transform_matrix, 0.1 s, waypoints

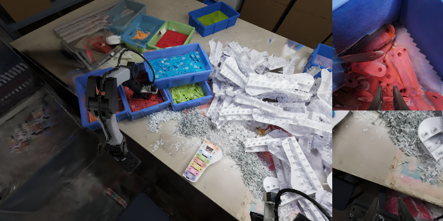R 161 -290 146, 36 16 -92, 40 -91 0, 29. L 330 425 60, 31 -37 -88, -86 -51 -9, 17. Camera -8 -3 823, 39 32 -87, 64 -77 0
right matrix: 0.841 0.404 0.360 0.161 0.370 -0.915 0.163 -0.290 0.395 -0.004 -0.919 0.146; gripper: 0.029
left matrix: 0.410 -0.859 0.307 0.330 -0.779 -0.505 -0.371 0.425 0.474 -0.087 -0.876 0.060; gripper: 0.017

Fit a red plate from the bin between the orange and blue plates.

right matrix: 0.839 0.410 0.358 0.162 0.374 -0.912 0.166 -0.291 0.394 -0.006 -0.919 0.145; gripper: 0.028
left matrix: 0.363 -0.896 0.255 0.332 -0.790 -0.441 -0.425 0.410 0.494 -0.048 -0.868 0.054; gripper: 0.016
